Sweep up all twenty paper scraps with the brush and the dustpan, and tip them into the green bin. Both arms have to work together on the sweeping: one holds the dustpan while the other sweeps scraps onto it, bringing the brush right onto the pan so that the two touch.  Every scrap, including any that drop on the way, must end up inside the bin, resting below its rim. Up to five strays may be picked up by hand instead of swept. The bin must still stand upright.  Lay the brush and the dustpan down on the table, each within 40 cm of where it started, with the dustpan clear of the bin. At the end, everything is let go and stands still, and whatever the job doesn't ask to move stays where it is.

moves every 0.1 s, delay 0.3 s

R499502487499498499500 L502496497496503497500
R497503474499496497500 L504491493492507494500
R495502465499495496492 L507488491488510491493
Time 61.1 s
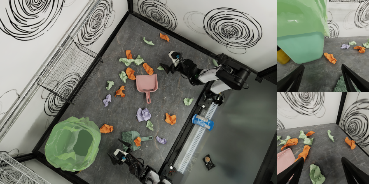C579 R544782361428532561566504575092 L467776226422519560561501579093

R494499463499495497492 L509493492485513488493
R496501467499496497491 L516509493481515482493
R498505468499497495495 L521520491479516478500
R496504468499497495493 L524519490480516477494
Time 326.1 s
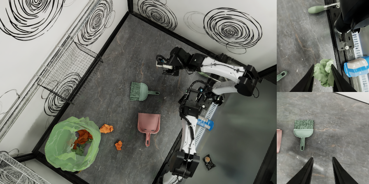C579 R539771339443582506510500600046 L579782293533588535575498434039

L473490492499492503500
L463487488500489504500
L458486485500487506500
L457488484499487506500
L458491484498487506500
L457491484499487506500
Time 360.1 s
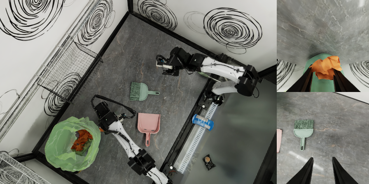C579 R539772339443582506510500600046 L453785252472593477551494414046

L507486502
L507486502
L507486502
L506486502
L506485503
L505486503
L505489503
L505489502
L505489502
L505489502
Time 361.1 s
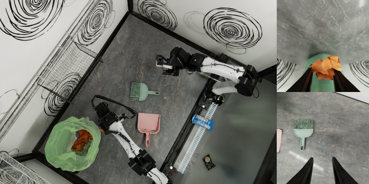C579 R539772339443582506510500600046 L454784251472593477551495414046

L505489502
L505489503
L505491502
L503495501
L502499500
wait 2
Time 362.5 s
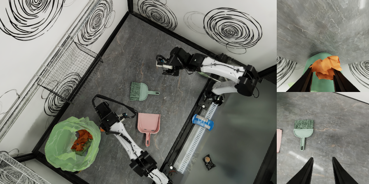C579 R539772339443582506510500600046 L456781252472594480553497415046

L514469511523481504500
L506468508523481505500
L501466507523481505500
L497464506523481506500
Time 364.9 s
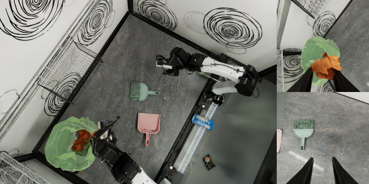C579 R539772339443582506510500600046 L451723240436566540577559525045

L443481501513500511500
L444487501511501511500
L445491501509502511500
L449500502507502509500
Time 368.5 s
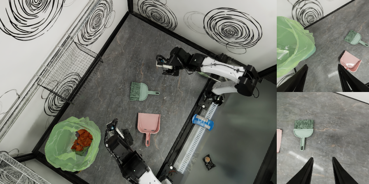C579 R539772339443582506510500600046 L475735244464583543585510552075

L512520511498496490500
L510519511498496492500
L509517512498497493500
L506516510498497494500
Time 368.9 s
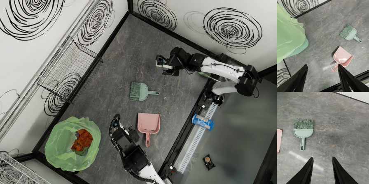C579 R539772339443582506510500600046 L483741245474589538583501555075

L503515510498497495500
L502514510497498495500
L501513509498498496500
L499508506498499499500
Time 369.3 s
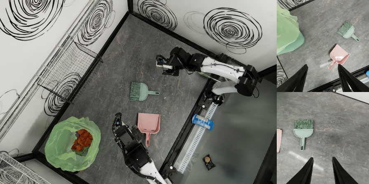C579 R539772339443582506510500600046 L487744246478591535582497558075

L497502504
L496502504
L495501504
L494501505
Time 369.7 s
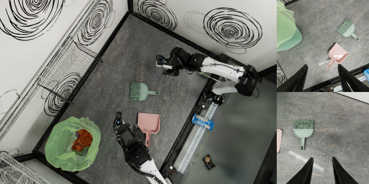C579 R539772339443582506510500600046 L489746246481592533581496559075

L494501506
L493500506
L493500506
L493500506
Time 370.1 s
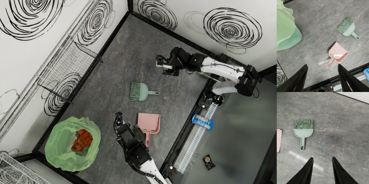C579 R539772339443582506510500600046 L490746246482593532581496559075

L493500506501501503500
L493500506501501503500
L493500506501501503500
L493500506
L493500506
L494500506
L495501505
L496502504
L497502503
L498502503
L498502502
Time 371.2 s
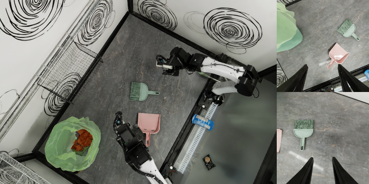C579 R539772339443582506510500600046 L489746247480592533581497559075

L498503502
L498503502
L498503502
L498503502
L498503502
L499503502
L499503502
L499503502
L499503502
L499503502
L499502501
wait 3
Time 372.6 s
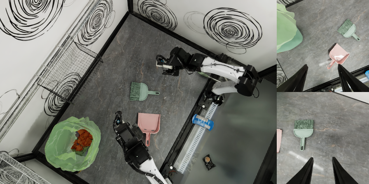C579 R539772339443582506510500600046 L488746247480592533581497559075

hold
hold
hold
hold
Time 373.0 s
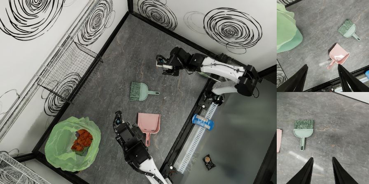C579 R539772339443582506510500600046 L488747247480592533581497558075

done
